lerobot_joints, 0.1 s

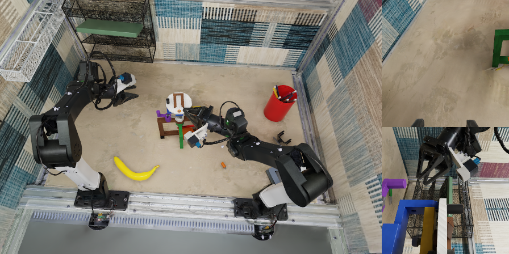R joints 35 81 32 50 -33 -90, 280 -1 239, 39 92 0, -1 0 100, 7. L joints 7 93 67 -29 53 67, 395 219 187, 44 -75 -50, -90 -36 -25, 33. Camera -184 -28 946, 49 1 -87, 6 -100 2
{"right_j1.pos": 34.6, "right_j2.pos": 81.0, "right_j3.pos": 31.9, "right_j4.pos": 50.5, "right_j5.pos": -32.6, "right_j6.pos": -90.3, "right_grip.pos": 8, "left_j1.pos": 7.0, "left_j2.pos": 92.8, "left_j3.pos": 66.8, "left_j4.pos": -28.9, "left_j5.pos": 53.0, "left_j6.pos": 66.7, "left_grip.pos": 37}

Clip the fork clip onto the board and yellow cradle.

{"right_j1.pos": 34.6, "right_j2.pos": 81.0, "right_j3.pos": 31.9, "right_j4.pos": 50.5, "right_j5.pos": -32.6, "right_j6.pos": -90.3, "right_grip.pos": 0, "left_j1.pos": 8.7, "left_j2.pos": 98.3, "left_j3.pos": 68.6, "left_j4.pos": -25.6, "left_j5.pos": 46.7, "left_j6.pos": 60.5, "left_grip.pos": 37}
